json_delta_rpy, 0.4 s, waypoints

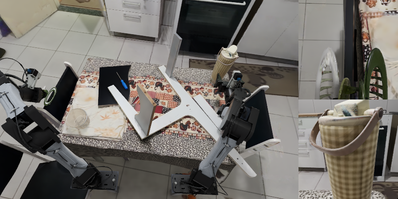R 531 -423 152, 100 -4 4, -4 -100 -1, 92. L 354 522 163, 54 -10 -83, -12 -99 4, 24. Camera -86 -3 891, 52 0 -86, 4 -100 2

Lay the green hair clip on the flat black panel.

{"right": {"position": {"x": 0.3, "y": -0.1, "z": 0.6}, "rotation": {"roll": 0.0, "pitch": -0.1, "yaw": 0.0}}, "left": {"position": {"x": 28.8, "y": -31.4, "z": 21.0}, "rotation": {"roll": 2.0, "pitch": -2.2, "yaw": 2.7}, "grip": 0.20}}
